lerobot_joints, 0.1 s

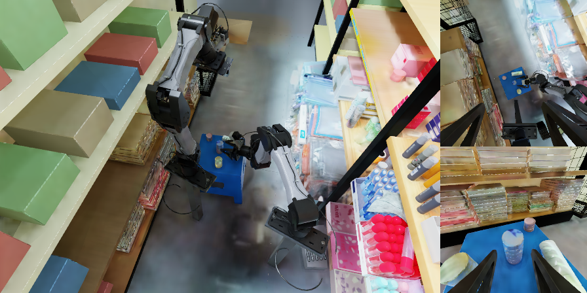R joints 44 170 83 69 -51 -13, 287 229 334, -9 98 -19, 100 9 -2, 57. L joints 13 76 100 -84 7 10, 277 273 784, 50 -1 -87, 0 -100 2, 92. Camera -384 -143 1321, 53 31 -79, 52 -85 0
{"right_j1.pos": 44.2, "right_j2.pos": 170.1, "right_j3.pos": 83.4, "right_j4.pos": 68.8, "right_j5.pos": -50.7, "right_j6.pos": -13.5, "right_grip.pos": 62, "left_j1.pos": 12.6, "left_j2.pos": 76.1, "left_j3.pos": 99.6, "left_j4.pos": -83.7, "left_j5.pos": 7.5, "left_j6.pos": 10.2, "left_grip.pos": 100}

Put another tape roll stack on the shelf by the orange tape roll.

{"right_j1.pos": 46.6, "right_j2.pos": 171.8, "right_j3.pos": 87.2, "right_j4.pos": 70.2, "right_j5.pos": -48.7, "right_j6.pos": -11.3, "right_grip.pos": 60, "left_j1.pos": 12.6, "left_j2.pos": 76.1, "left_j3.pos": 99.6, "left_j4.pos": -83.7, "left_j5.pos": 7.5, "left_j6.pos": 10.2, "left_grip.pos": 100}
